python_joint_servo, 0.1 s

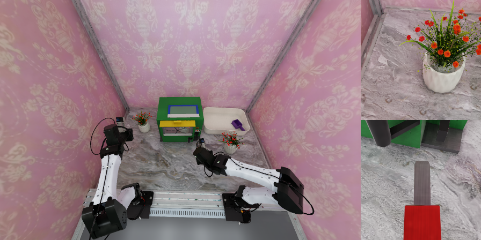R joints 58 75 45 -26 30 33, 243 -82 129, 67 14 -73, 25 -97 4, 23. L joints 17 58 49 -22 8 5, 333 385 238, 84 11 -52, 14 -99 0, 50. Camera -100 40 889, 63 2 -78, 2 -100 0
right.servo_j([1.004, 1.301, 0.793, -0.453, 0.522, 0.575])
right.gripper.move(0.023)
left.servo_j([0.300, 1.016, 0.853, -0.379, 0.135, 0.083])
left.gripper.move(0.050)

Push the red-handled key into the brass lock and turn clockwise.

right.servo_j([0.908, 1.405, 0.900, -0.411, 0.580, 0.615])
right.gripper.move(0.000)
